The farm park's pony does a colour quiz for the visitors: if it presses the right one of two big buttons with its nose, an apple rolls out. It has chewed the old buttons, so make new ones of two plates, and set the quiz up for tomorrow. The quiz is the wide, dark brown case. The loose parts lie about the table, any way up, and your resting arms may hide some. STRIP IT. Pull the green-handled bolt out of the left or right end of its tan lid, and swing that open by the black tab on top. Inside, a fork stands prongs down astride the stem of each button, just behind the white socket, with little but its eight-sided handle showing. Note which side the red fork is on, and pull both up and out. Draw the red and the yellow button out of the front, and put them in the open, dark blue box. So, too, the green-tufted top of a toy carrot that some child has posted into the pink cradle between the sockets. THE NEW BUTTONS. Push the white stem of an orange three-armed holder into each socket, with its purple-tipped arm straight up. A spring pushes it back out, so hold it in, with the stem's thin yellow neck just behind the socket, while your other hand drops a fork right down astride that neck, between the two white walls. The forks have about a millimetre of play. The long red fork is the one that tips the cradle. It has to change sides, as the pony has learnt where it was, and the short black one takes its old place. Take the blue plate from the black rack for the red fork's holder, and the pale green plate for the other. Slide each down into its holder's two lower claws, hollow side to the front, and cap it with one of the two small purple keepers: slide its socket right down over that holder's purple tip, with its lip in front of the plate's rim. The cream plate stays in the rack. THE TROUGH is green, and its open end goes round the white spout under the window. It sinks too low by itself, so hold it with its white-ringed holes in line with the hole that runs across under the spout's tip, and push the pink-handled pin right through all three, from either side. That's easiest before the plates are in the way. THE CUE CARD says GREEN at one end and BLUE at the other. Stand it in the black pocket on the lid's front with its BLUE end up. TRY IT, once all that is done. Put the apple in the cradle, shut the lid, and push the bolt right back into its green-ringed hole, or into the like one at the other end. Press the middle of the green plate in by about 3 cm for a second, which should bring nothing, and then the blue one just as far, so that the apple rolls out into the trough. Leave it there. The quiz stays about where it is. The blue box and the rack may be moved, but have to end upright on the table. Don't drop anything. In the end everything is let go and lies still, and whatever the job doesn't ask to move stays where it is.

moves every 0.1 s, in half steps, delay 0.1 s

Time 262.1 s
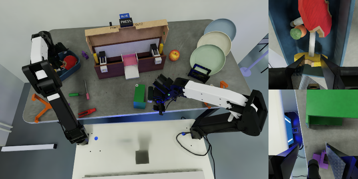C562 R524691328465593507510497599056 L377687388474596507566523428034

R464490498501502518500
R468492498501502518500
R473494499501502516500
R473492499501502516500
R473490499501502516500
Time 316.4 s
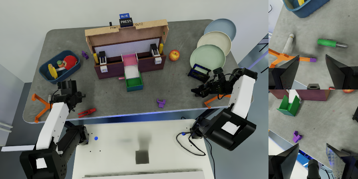C562 R580670340445574538581538543057 L403691336450577540586542528057

R542508474486518505500 L454492462484508531500
R541508476487516507500 L459492468484508528500
R554510476486522512500 L452494464481510531500
R544510478487518510500 L458494466485506526500
R541514479487516513500 L462496471485508526500
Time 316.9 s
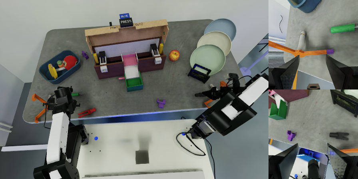C562 R594672336448575541585547522059 L395691329440571538579561511057

R550518480487522517500 L457498470483508529500
R545518481488518516500 L462498471485506526500
R543522487489516517500 L465496476487506523500
R550528490489518521500 L464498478486506522500
R540526493491516518500 L469498481487502520500
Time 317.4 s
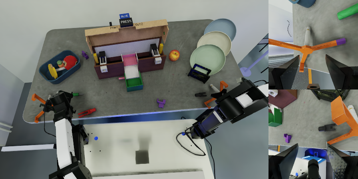C562 R606678334445571544580560503059 L388692324433565537568573496057

R540530498490516520500 L472498484488502519500
R544536501489520524500 L472498481490502520500
R534530501491516521500 L476496482493500515500
R528524506491516521500 L478496486492500514500
R526520509492514524500 L478498486492498514500
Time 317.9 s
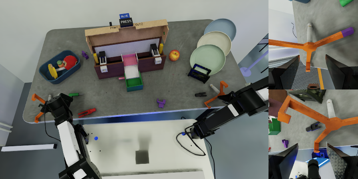C562 R617685334442567546571570489059 L384693323429560538560579486057

R518518506494512521500 L479500484494496511500
R514512505494510518500 L481498485496496509500
R514508505494510518500 L483496487496496509500
R509506504495510516500 L485498486497494508500
R506504502495508516500 L488498486498494506500
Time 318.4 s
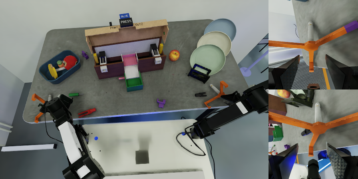C562 R622690336438562549561577480059 L382693322427557538555582482057

R505502504496506515500 L488498486498494506500
R503502502495506516500 L488498486496494505500
R502498501496506515500 L488496486498492503500
R502498501496506515500 L490496487500492503500
R499498502497504513500 L491496488500492503500
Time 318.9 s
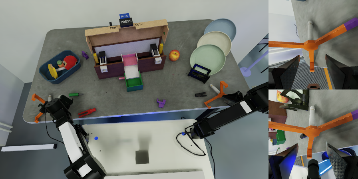C562 R625692337437559550556580476059 L381694322427557538554582480057

R497498500497504513500 L490496487500490503500
R494496498497502510500 L490496487500490503500
R492494497498502509500 L491496488500492503500
R491494498498500509500 L495498494
R491494498498500509500 L498500496
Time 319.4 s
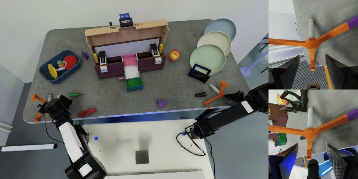C562 R626692337436558551553581475059 L380693321425556536553583482057

R490494497500500507500
R490494497500500507500
R491496498
R496498499
hold
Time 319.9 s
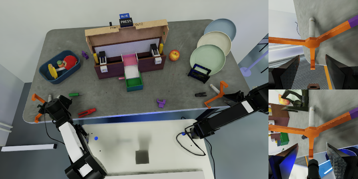C562 R625692337434556551551582474059 L380693320425556535553583482057

hold
hold
hold
R487508507500500500474
R473516515499500502474
R474518518500500500484
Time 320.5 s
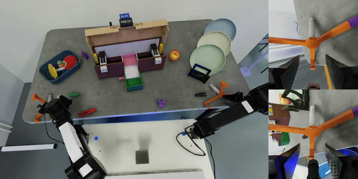C562 R622693338433555550549583474036 L380693320425556536553583482057

R487512513
R493510510
R491510511
R490510513
R491508511
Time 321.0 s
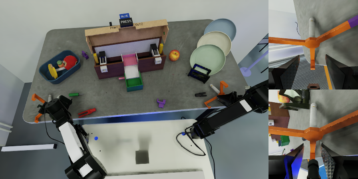C562 R618696341433554550549584475034 L380693320425556536553583482057

R493508510
R493508512
R493510512
R497506508
R502502504
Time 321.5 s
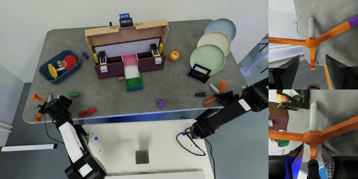C562 R616698342433554550549584475034 L380693320425556536553583482057

R503500502
R503500502500500497466
R503500502500500497466
R503500502500500497479
R502500501501500498487
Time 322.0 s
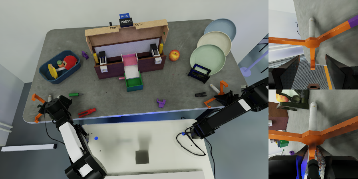C562 R616698343433555550549583474014 L380693320425556536553583482057

R502500501501500498487
R502498501501500498487
hold
hold
hold
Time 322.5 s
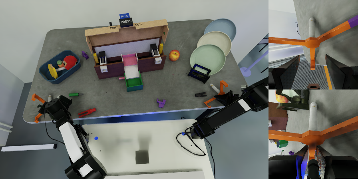C562 R616698343434555551550583475014 L380693320425556536553583482057

hold
R497470498498500496490 L488508506500500500477
R495440496498498493490 L477516510500500500477
R494440495496498495490 L477512513500500500486
R486470489488494486490 L477508517
R481494483482490474490 L474510518
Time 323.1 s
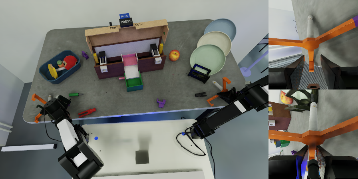C562 R616688342437560549555579474014 L377697321425557533555582482035

R478500483482488464490 L475510516503504502495
R480504487485490461490 L478506516503504502495
R478504493486490459490 L485504513
R478502496488490460490 L486504512
R474500501490490460490 L490500510
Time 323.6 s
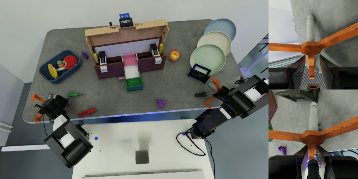C562 R608687340454582535579556475014 L372700323425557534555582482031

R472500504494492458490 L491500508
R470498507497490458490 L495498506
R470496510502490458490 L498498506
R467496513506490459490 L499496504500502503470
R467494517509488459490 L499496504500502503470
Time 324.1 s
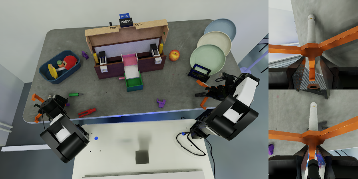C562 R598687340477593530595528485014 L371700324425556534554583483018

R466494522513488460490 L499498502500502500483
R465492526518488461490 L499500502500502500487
R466492532519488462490 L500500500500502500487
R466492537521488463490 L499500502500502500487
R464492543525488464490 L502500501
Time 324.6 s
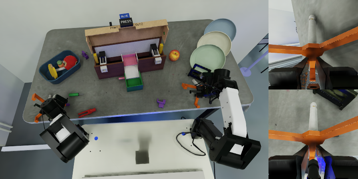C562 R586686344498593537600501504014 L371700324425556535553583483014

R464492548527490465490
R460488552528490466490
R457486553531492466490
R454486553534492468490
R453486552536492470490
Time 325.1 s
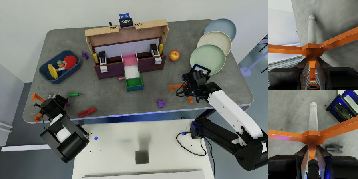C562 R573687351514584552594473519014 L371700324425556535554583482014

R450484550537492471490
R448482545539494472490
R450480542541494473490
R451478538539494475490
R452476534539494475490
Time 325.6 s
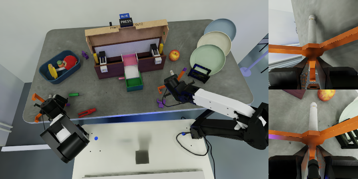C562 R560688358524567570581446523014 L371700324425556535554583482014

R455474529538494476490
R473476522529498485490
R478474519528498486490
R478472516527498485490
R476472515527498485490
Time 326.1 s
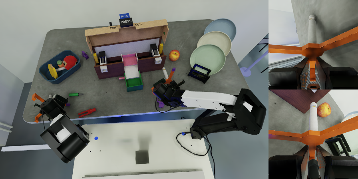C562 R552686361527550582569430520014 L371700324425556535554583482014

R483474512523500490490
R488476516519502495490
R493478520515504497490
R494480521514504498490
R491480521514504498490
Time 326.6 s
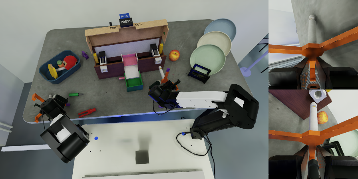C562 R548685363528543586563424517014 L371700324425556535554583482014

R491480521514504498490
R497480518513504500490
R500480513513504503490
R501482508512506504490
R504484505510506503490
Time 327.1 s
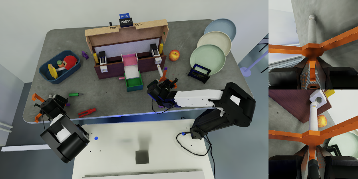C562 R547684365527540587561423516014 L371700324425556535554583482014

R504484505510506503490
R505484506509506504490
R502488504508504503490
R500494503
R502496501
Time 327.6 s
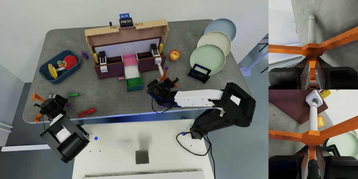C562 R547682366529537588562422512014 L371700324425556535554583482014

hold
hold
hold
L505462504504500498490
L511426509508502496490
L527438523520504487490
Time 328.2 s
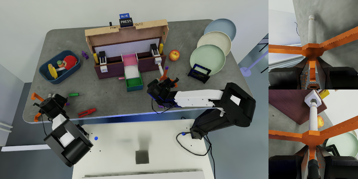C562 R547682366529537588562423512014 L372691326425554538552584485014

L546478532527506478490
L557496544532508474490
L555486550537508478490
L555482553539506479490
L557480551540506478490
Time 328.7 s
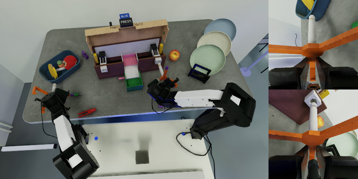C562 R547682366529537588562423512014 L385687337438554557565576499014

L534488528525502484490
L533484526527500485490
L547478534531502483490
L533482526525502487490
L531480522527500485490
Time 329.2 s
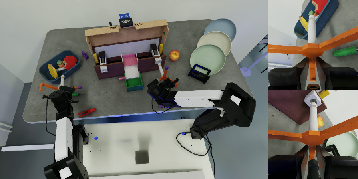C562 R547682366529537588562423512014 L396684346449548571575565510014

L546478525530502480490
L559474528535504474490
L557474524536502472490
L557478518533502470490
L556480515530502467490
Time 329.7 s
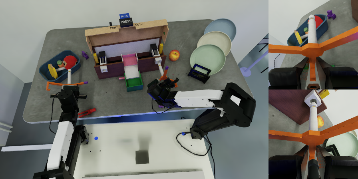C562 R547682366529537588562423512014 L411680352462539584587547517014

L556484510527502465490
L555490504524504463490
L554494501520504460490
L554498499516504459490
L555502497512504459490
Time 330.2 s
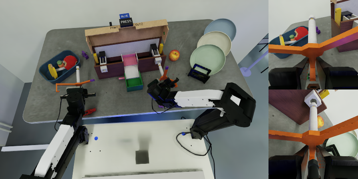C562 R547682366529537588562423512014 L427679354480534592597517515014

L555504494509504459490
L552506492507504458490
L552508492506502456490
L551510489503502457490
L553508487501502456490
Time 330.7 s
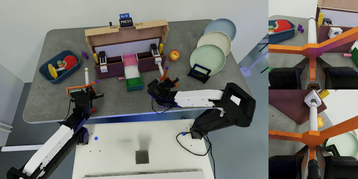C562 R547682366529537588562423512014 L443681352499534594598483507014

L551506489501502456490
L553506487498500456490
L550502488498500456490
L549500489497500458490
L548498494496498456490
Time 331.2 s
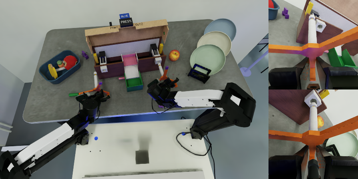C562 R547682366529537588562423512014 L457682348517535592587451503014

L544496496493498460490
L526492499496496472490
L521488506497496475490
L524490508495498476490
L527490508495500476490
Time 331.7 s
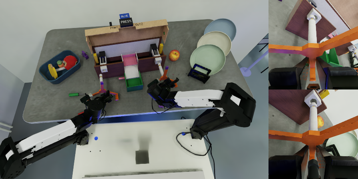C562 R547682366529537588562423512014 L466683347525536590573432507014

L520488507497500480490
L511490511500498487490
L505492516499498492490
L503492520500498493490
L503492520500498493490
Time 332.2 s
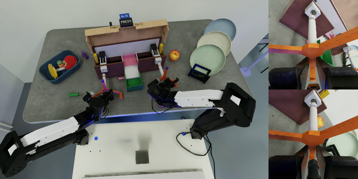C562 R547682366529537588562423512014 L469683349530537588566425509014

L504492518500498493490
L502492514
L500492510
L498492506
L496492505
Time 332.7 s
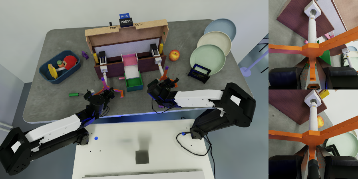C562 R547682366529537588562423512014 L470683351531537588564423510014

L496492505
L496494505
L495494504
L496496502
hold
